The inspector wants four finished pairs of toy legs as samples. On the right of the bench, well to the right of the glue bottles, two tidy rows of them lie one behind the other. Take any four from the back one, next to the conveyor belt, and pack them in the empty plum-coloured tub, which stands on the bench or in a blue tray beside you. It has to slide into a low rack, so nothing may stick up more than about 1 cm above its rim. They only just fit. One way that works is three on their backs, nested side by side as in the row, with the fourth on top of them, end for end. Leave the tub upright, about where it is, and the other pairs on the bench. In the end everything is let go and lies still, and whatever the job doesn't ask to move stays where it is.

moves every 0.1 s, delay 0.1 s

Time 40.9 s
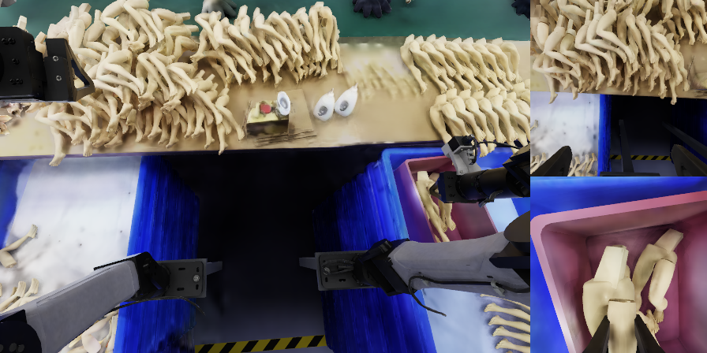C571 R612644289502598519600498498020 L429571306496589545600500508092

R497511498498502503490
R498509498498502503490
R497509497498502504490
R497508497498502504490
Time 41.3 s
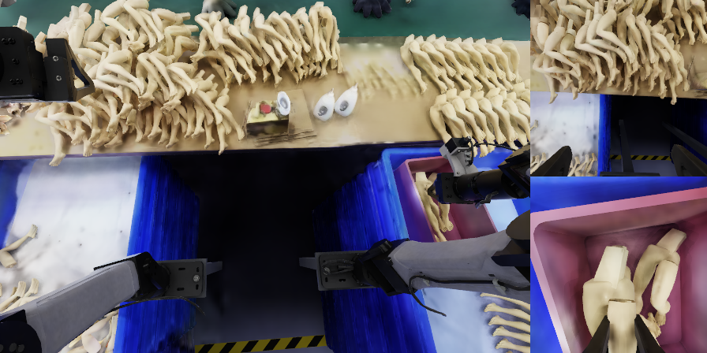C571 R612646289502598519600498498020 L429571306496589545600500508092

R497508497498502504490
R497508497498502503490
R497506498498502503490
R499503499
R499502499
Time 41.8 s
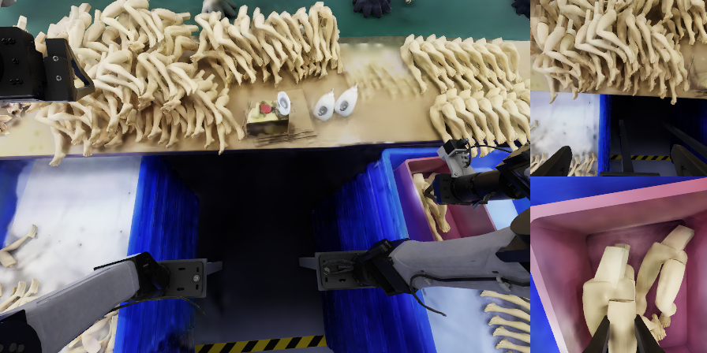C571 R611647288500598518600501497020 L429571306496589545600500508092

hold
hold
hold
R501499500500500499514
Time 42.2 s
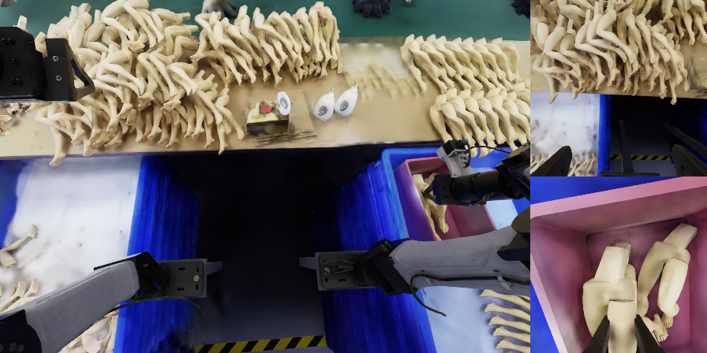C571 R611648288499598518600501496020 L429571306496589545600500508092

R501499501500500499515
R501499500500500499511
hold
hold
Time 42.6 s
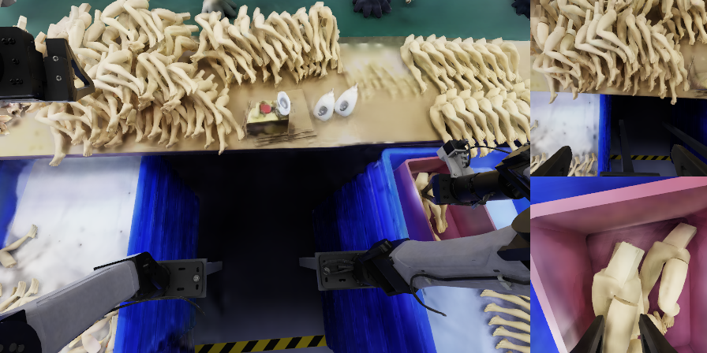C571 R611648288499598518600501496034 L429571306496589545600500508092

hold
R498497498499500501500
R495495496498500502500
R493485493497500503500
R490475490496500505500
R491455492495499504500
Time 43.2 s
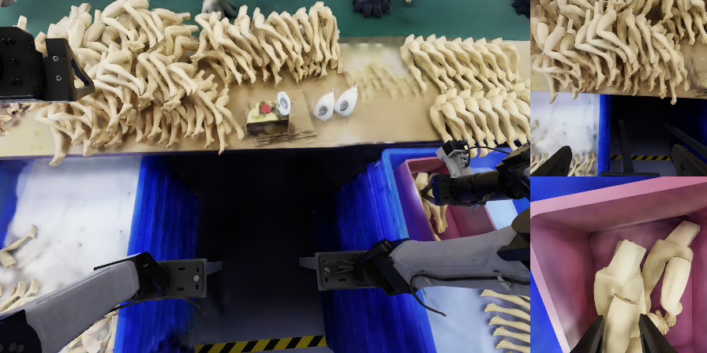C571 R610647288498599516600503496034 L429571306496589545600500508092

R494441495495498502500
R497435510494493497500
R498437521491488494500
R496452544489483490500
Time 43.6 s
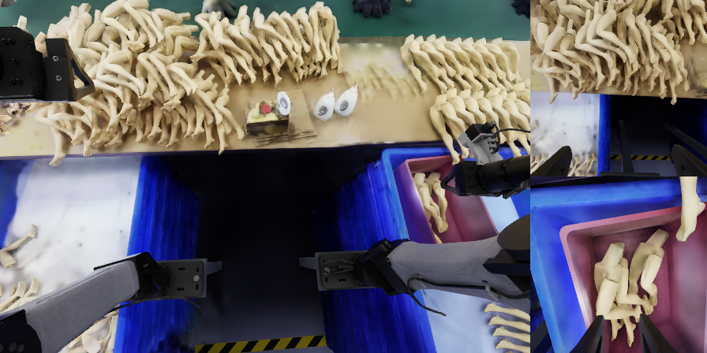C571 R613627293502599517600497502034 L429571306496589545600500508092

R498466558488481486500
R499486566487483484500
R501496569487485481500
R504498572490489477500
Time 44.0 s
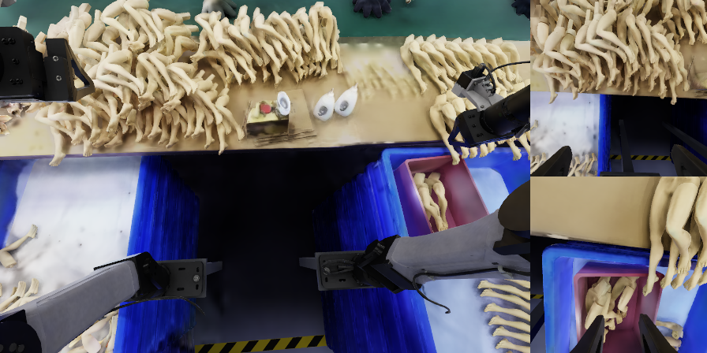C571 R612619315512598514596485523034 L429571306496589545600500508092

R505497575493492474500
R506497577498495472500
R507497579501497470500
R508496582506500469500
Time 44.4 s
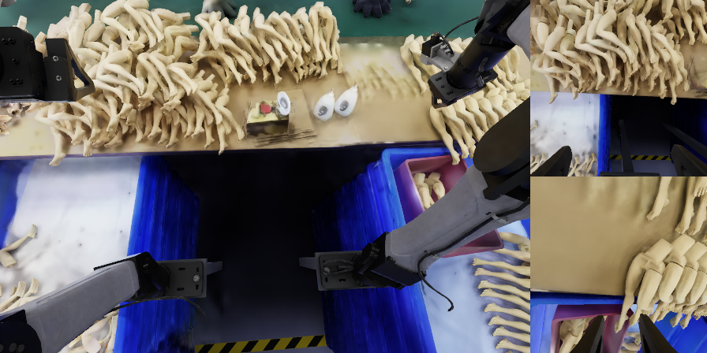C571 R610620344534593512585464538034 L429571306496589545600500508092

R509495587511502467500
R507494589516505468500
R505493589520507468500
R501494581522508472500
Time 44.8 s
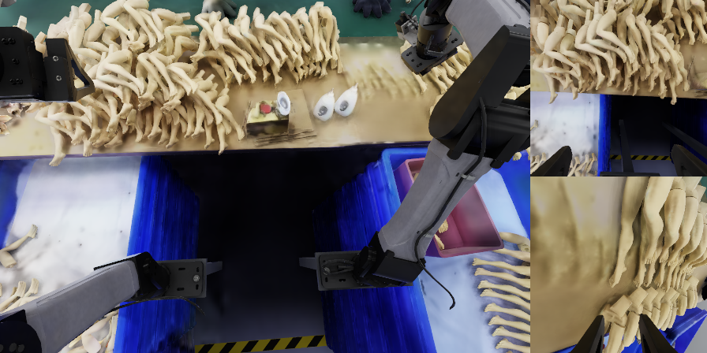C571 R609622372557579522571439534034 L429571306496589545600500508092

R498495572523508475500
R498496550518506483500
R499496533513505488500
R502493517508504492500
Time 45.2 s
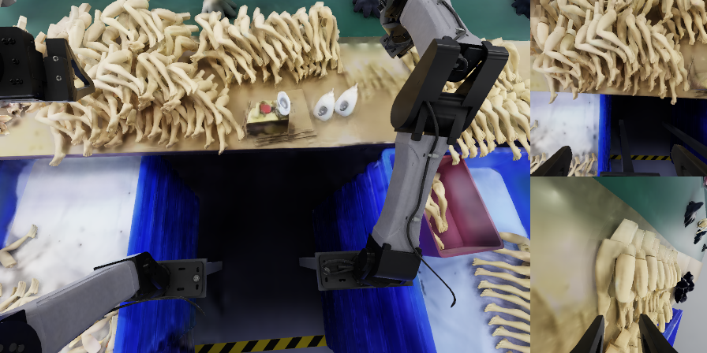C571 R607626390569565532561424523034 L429571306496589545600500508092

R504490511507504493500
R503492507505503494500
R502494506504503495500
R501495506504503495500
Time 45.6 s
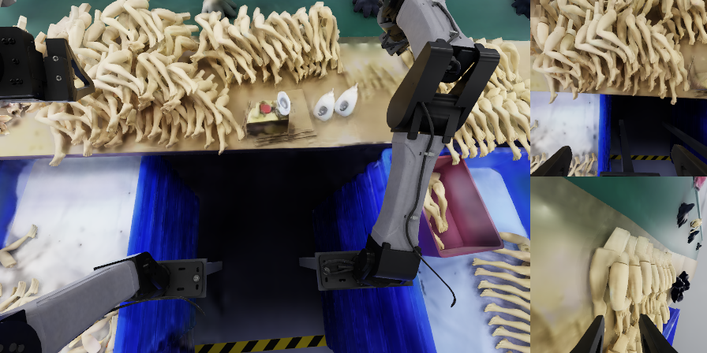C571 R607625391570563533560423520034 L429571306496589545600500508092

R501496505504503495500
R500497505503502496500
R499499504502501498500
R500500502
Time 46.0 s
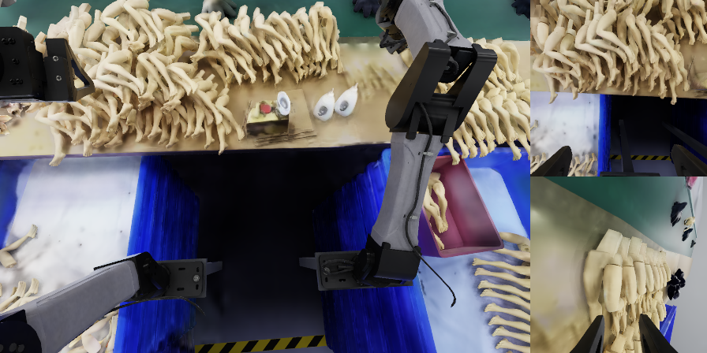C571 R608623393573560533558420517034 L429571306496589545600500508092

hold
hold
hold
R501501502
R503502504501500500500
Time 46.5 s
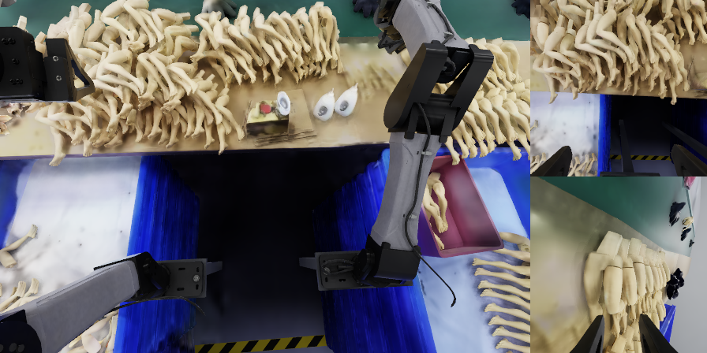C571 R608623393574559533557420516034 L429571306496589545600500508092

R507511507
R512520507
R517527508
R521530507
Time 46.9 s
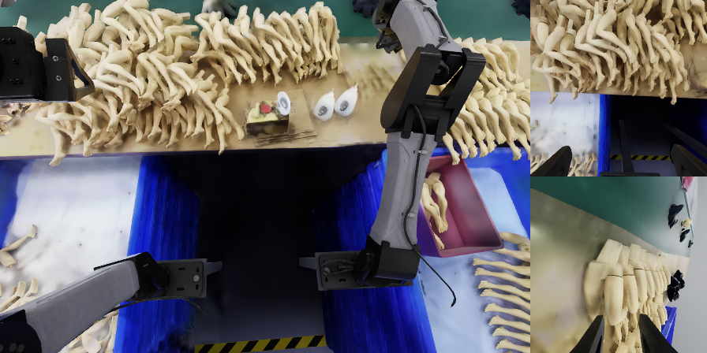C571 R608627396574558534557419514034 L429571306496589545600500508092

R523524506
R524518505
R519510504
R513508503
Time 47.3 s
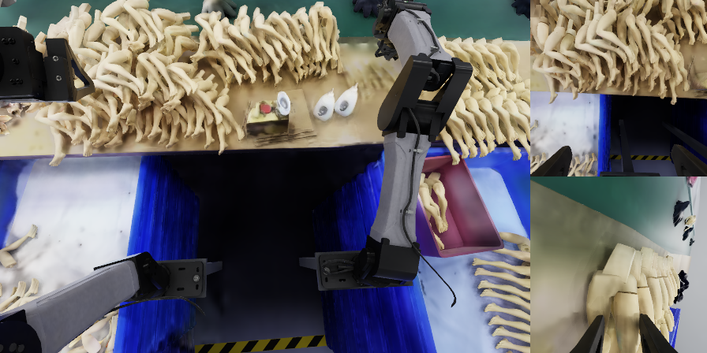C571 R614633397575557533556418513034 L429571306496589545600500508092

R507508502498497501500
R504506503498497502500
R503505502498497502500
R503505501498497502500
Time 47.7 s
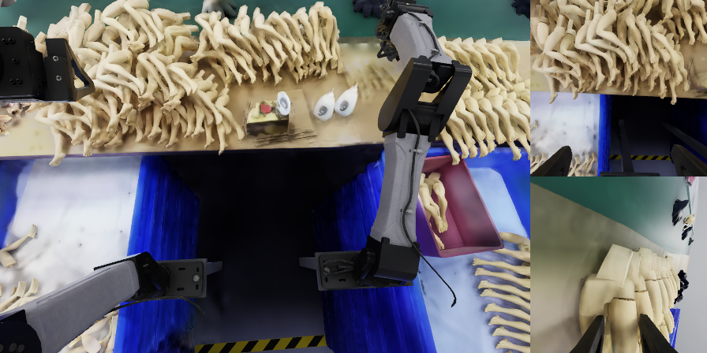C571 R615633399576556534556418512034 L429571306496589545600500508092

R502507498496497502500
R502507498496497502500
R502507498497498502500
R502506497497499502500
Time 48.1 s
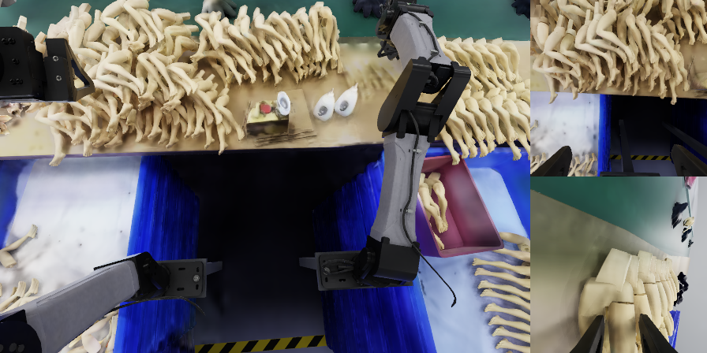C571 R615634399575557534556418513034 L429571306496589545600500508092

R501506497497499501475
R500504497498500501475
R499504498498500500487
R499504498498500500492
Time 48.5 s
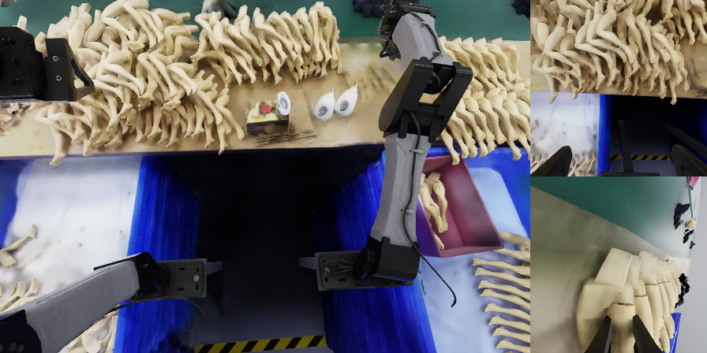C571 R616634399574558535557419515018 L429571306496589545600500508092

R499504498498500500492
R499504498498500501492
R497493496499500500490
R495481495
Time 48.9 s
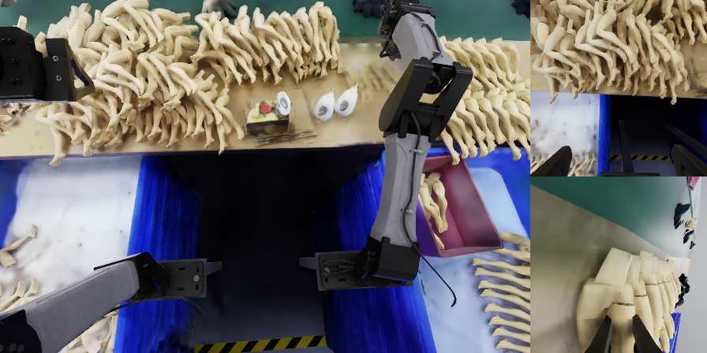C571 R616634399574558535557419515018 L429571306496589545600500508092

R491473490499500502490
R487465484497499503490
R483452468492495507490
R481440455489492511490
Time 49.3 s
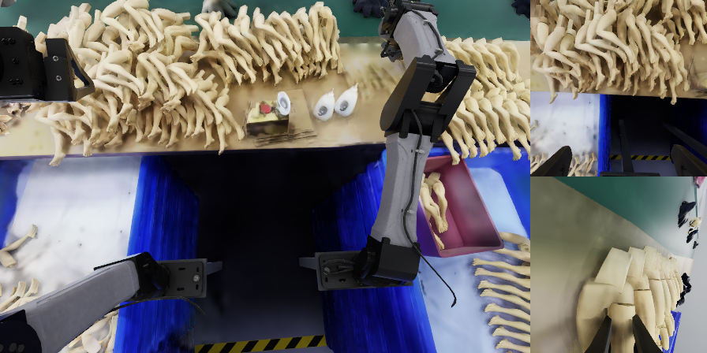C571 R615634395572562532558421520018 L429571306496589545600500508092

R483433437486488517490
R487428428486485521490
R496438416486485525490
R503452410486486528490
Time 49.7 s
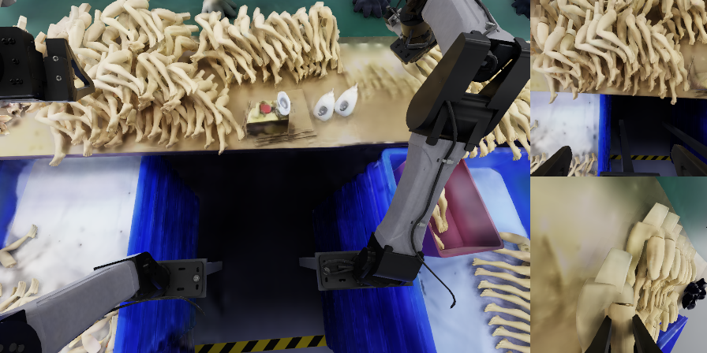C571 R609622376556579525568439541018 L429571306496589545600500508092

R504470407488489532490
R500481408490490534490
R497486411496494535490
R497486413500498536490
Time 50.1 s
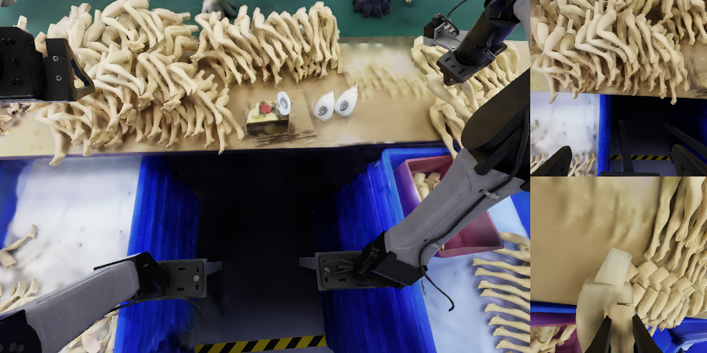C571 R617616343523596513583474550018 L429571306496589545600500508092

R500486416506505534490
R503488419509511533490
R505493420512518530490
R508496423514523528490
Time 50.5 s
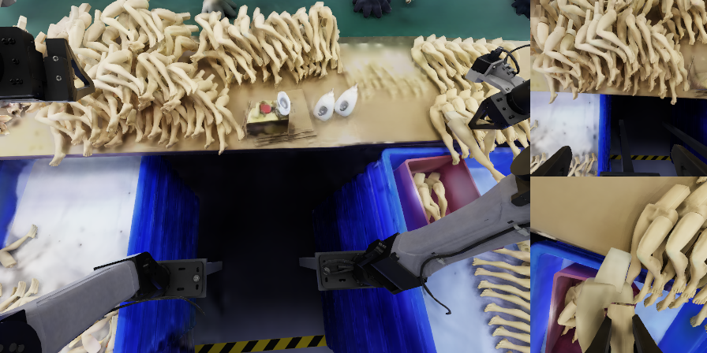C571 R624617317496599513593499537018 L429571306496589545600500508092

R507499430514525523490
R507500437514525519490
R500497458511517513490
R495494475508511508490
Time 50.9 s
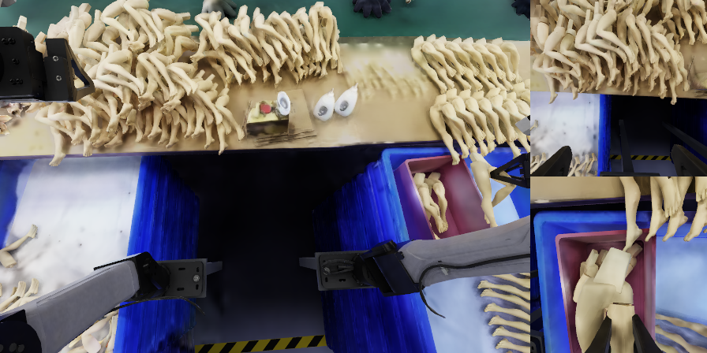C571 R633623287478594527598522502018 L429571306496589545600500508092

R490489495506503504490
R486489503505500503490
R487488504505499502490
R487488503505499502490
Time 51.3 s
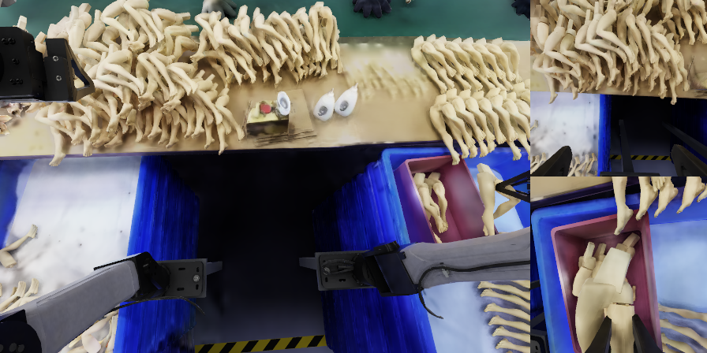C571 R633623286478593529597524499018 L429571306496589545600500508092

R487488503504499502490
R487488503504499502490
R489488503503499501490
R491489501
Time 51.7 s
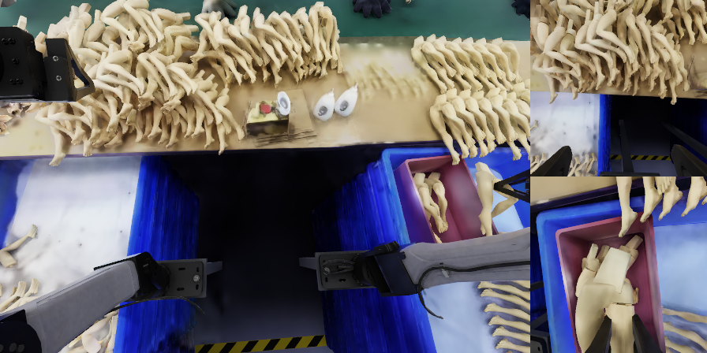C571 R632623286476592531597525499018 L429571306496589545600500508092

R495493501
R497498500
hold
hold
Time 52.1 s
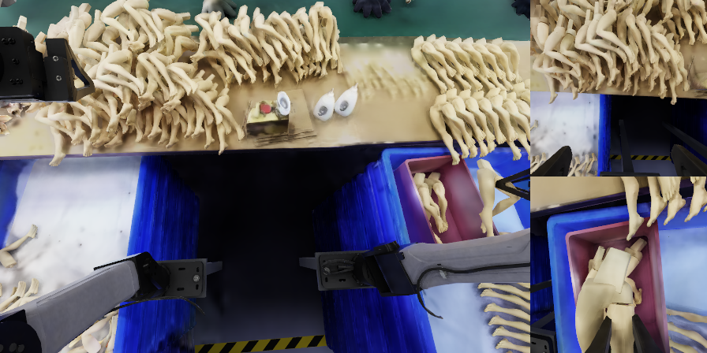C571 R630620286476592533597525500018 L429571306496589545600500508092

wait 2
R504504502500498495490
R509507504499496491490
R510514509499494486490
R514518513500492480490
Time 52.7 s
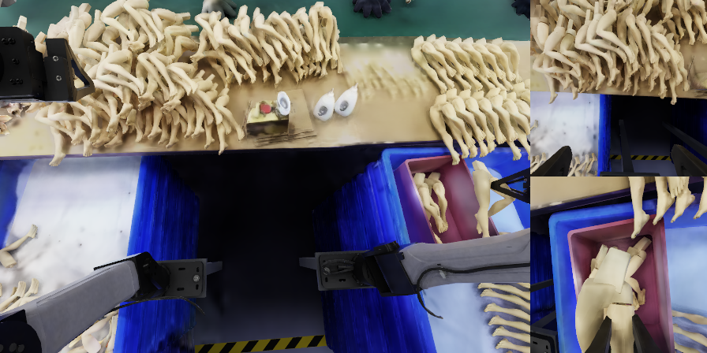C571 R629622286475591532597526501018 L429571306496589545600500508092

R513526510500494482490
R516530508500496485490
R519534506500499488490
R519536507500500489490
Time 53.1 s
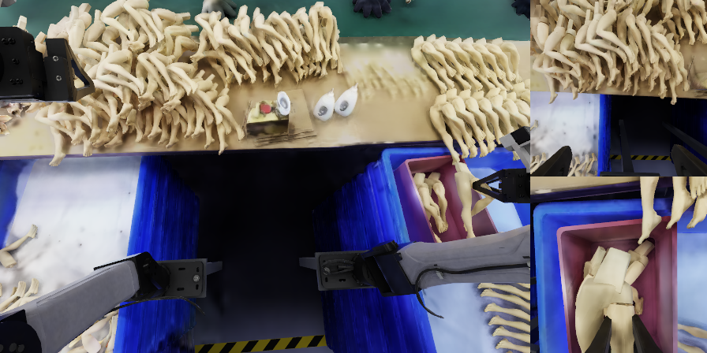C571 R626631288480593531598518507018 L429571306496589545600500508092

R519538509499500492490
R519539510499500494490
R520537508498500495490
R518533504498500496490
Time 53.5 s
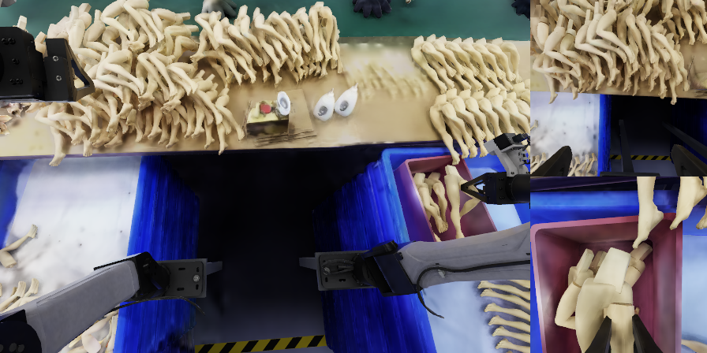C571 R627639290482593531598516509018 L429571306496589545600500508092

R516524502498500496490
R514518501498501496490
R512514500498501496490
R511513499497501497490
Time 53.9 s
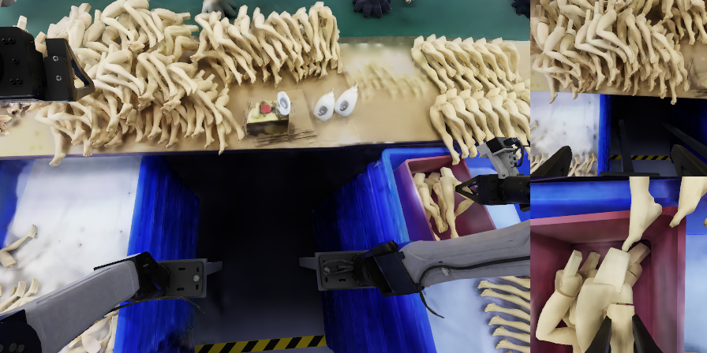C571 R628643291482593531598516509018 L429571306496589545600500508092

R510513499497501497490
R510512499497501497490
R510512499497501497490
R510512499497501497490
R509510500498500497490
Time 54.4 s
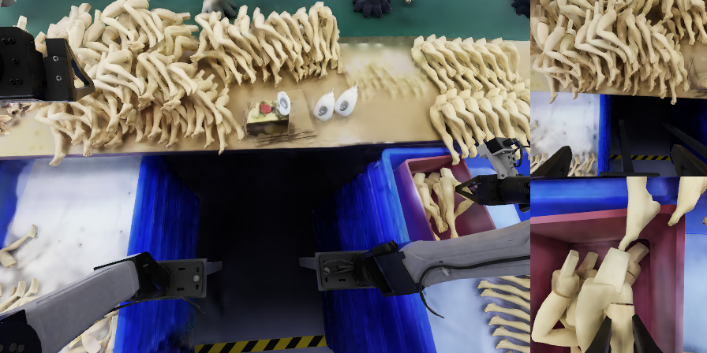C571 R629644291482594530598516509018 L429571306496589545600500508092

R507505500
R505501501
R503500501
hold
